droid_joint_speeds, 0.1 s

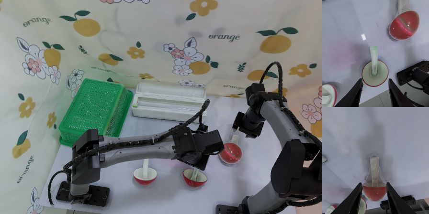R joints 3 100 75 -66 0 25, 311 -293 98, 0 0 -100, -38 -93 0, 50. L joints -70 113 97 -57 -2 -53, 159 -110 134, 13 -28 -95, -31 -92 23, 51. Camera -69 -8 864, 51 7 -86, 14 -99 0

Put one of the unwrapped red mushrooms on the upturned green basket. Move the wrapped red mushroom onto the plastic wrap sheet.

[0.00, 0.13, -0.27, 0.37, 0.00, 0.00, 0.46, 0.00, 0.21, -0.07, 0.24, 0.01, -0.02, 0.47]
